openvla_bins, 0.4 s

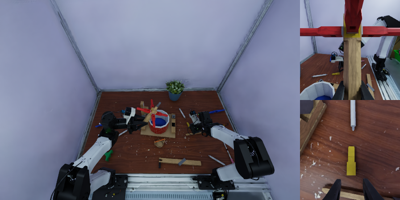R 312 196 923, -13 18 98, 95 -25 17, 38. L -25 113 672, 100 -9 -1, 6 73 -68, 24. Camera 895, -3 -64 -77

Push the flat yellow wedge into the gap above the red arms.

128 128 128 128 128 128 106 128 128 128 128 128 128 0
